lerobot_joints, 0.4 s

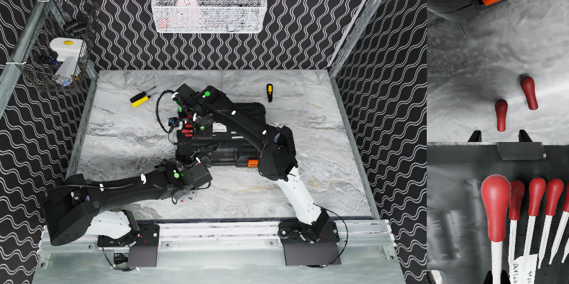R joints 49 136 135 -79 9 -39, 344 57 131, 23 3 -97, 97 -4 23, 5. L joints -62 76 42 -47 -15 -42, 144 123 66, 29 0 -96, -32 -94 -9, 27. Camera -148 40 944, 48 -2 -88, -2 -100 2
{"right_j1.pos": 49.5, "right_j2.pos": 135.9, "right_j3.pos": 134.8, "right_j4.pos": -78.8, "right_j5.pos": 9.5, "right_j6.pos": -39.1, "right_grip.pos": 6, "left_j1.pos": -61.8, "left_j2.pos": 75.9, "left_j3.pos": 41.7, "left_j4.pos": -47.1, "left_j5.pos": -14.6, "left_j6.pos": -41.6, "left_grip.pos": 30}

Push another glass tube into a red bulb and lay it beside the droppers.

{"right_j1.pos": 49.6, "right_j2.pos": 136.3, "right_j3.pos": 134.1, "right_j4.pos": -82.9, "right_j5.pos": 7.8, "right_j6.pos": -39.2, "right_grip.pos": 0, "left_j1.pos": -61.8, "left_j2.pos": 75.9, "left_j3.pos": 41.7, "left_j4.pos": -47.1, "left_j5.pos": -14.6, "left_j6.pos": -41.6, "left_grip.pos": 30}
